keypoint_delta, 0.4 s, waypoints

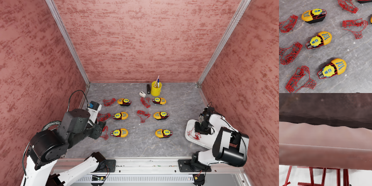R 446 854 325, 2 100 1, 95 -1 -31, 34. L -188 528 249, 24 70 67, 94 0 -34, 51. Camera 888, 1 77 63, 100 -1 0

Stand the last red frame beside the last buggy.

R503467496505499495493500499 L500500500504500498496499502
